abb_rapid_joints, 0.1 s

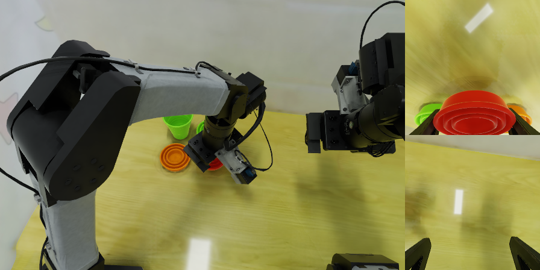R joints 1 62 53 -56 0 0, 249 -226 164, 42 0 -91, 2 -100 1, 92. L joints -43 112 76 -53 -10 93, 281 8 39, 13 11 -99, -70 71 -1, 76. Camera -48 0 594, 57 5 -82, 5 -100 -2
T_ROB_R: MoveAbsJ [0.8,62.0,52.9,-56.1,0.2,0.0], vmax, fine, tool0;
T_ROB_R: g_MoveTo 91.8;
T_ROB_L: MoveAbsJ [-42.6,111.9,75.8,-52.6,-9.8,92.5], vmax, fine, tool0;
T_ROB_L: g_MoveTo 75.7;

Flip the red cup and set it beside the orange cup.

T_ROB_R: g_MoveTo 92.2;
T_ROB_L: MoveAbsJ [-42.2,112.7,75.4,-51.6,-9.7,92.9], vmax, fine, tool0;
T_ROB_L: g_MoveTo 61.2;
